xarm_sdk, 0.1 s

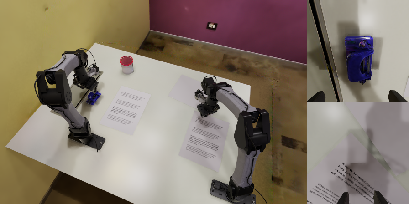R 343 -178 56, 4 -1 -100, 71 -71 4, 33. L 244 496 98, -1 0 -100, -6 -100 0, 80. Camera -208 -71 916, 51 19 -84, 35 -94 1
right.set_servo_cartesian([343.4, -177.9, 56.2, 178.0, -1.4, 45.2])
right.set_gripper_position(309)
left.set_servo_cartesian([243.7, 496.4, 98.0, 179.9, 0.4, -3.5])
left.set_gripper_position(736)

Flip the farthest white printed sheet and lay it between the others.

right.set_servo_cartesian([371.1, -146.7, 49.0, 176.6, 0.4, 60.7])
right.set_gripper_position(320)
left.set_servo_cartesian([243.6, 496.3, 98.0, 179.8, 0.5, -3.5])
left.set_gripper_position(740)
